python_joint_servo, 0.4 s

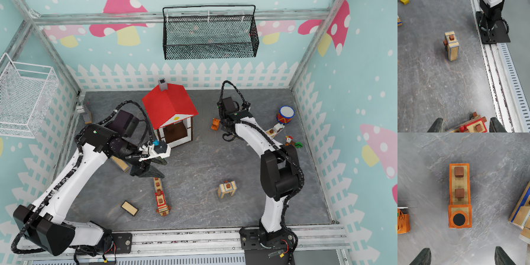R joints 19 110 85 -46 23 47, 431 -226 99, 41 -27 -87, -53 -85 1, 62. L joints -27 82 84 -77 48 60, 188 71 263, -19 -74 -65, -98 12 15, 43. Camera -105 -27 986, 51 -3 -86, -3 -100 2
right.servo_j([0.326, 1.913, 1.486, -0.801, 0.398, 0.815])
right.gripper.move(0.062)
left.servo_j([-0.469, 1.423, 1.459, -1.352, 0.839, 1.044])
left.gripper.move(0.043)

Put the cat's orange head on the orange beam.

right.servo_j([0.378, 2.120, 1.852, -1.014, 0.303, 0.846])
right.gripper.move(0.063)
